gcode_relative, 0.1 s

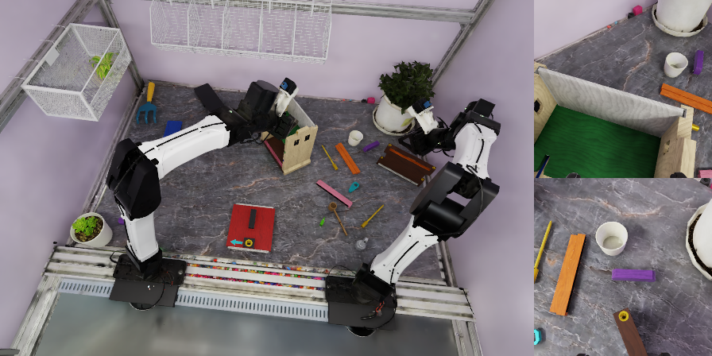R 434 -425 186, 54 42 -73, 61 -79 -1, 36. L 423 -51 238, 63 -54 -56, -63 -78 5, 47. Camera -160 -30 888, 50 3 -87, 10 -100 2

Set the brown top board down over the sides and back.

T1 G91 G1 X-0.2 Y-6.5 Z1.1 A-2.2 B0.6 C3.4 S35.6
T2 G91 G1 X0.0 Y0.0 Z0.0 A0.0 B0.0 C0.0 S47.4
